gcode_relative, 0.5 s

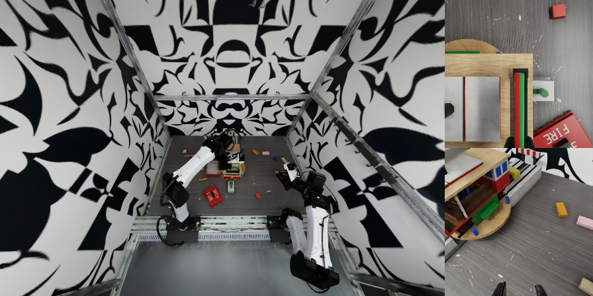R 214 -260 241, 75 48 -46, 53 -85 0, 20. L 261 24 239, -1 -43 -90, -100 3 -1, 5. Camera -116 79 904, 62 -1 -78, -1 -100 1

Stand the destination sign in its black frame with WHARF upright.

T1 G91 G1 X0.0 Y0.0 Z0.0 A0.0 B0.0 C0.0 S20.3
T2 G91 G1 X0.2 Y-0.2 Z-15.3 A0.0 B0.0 C0.0 S0.0
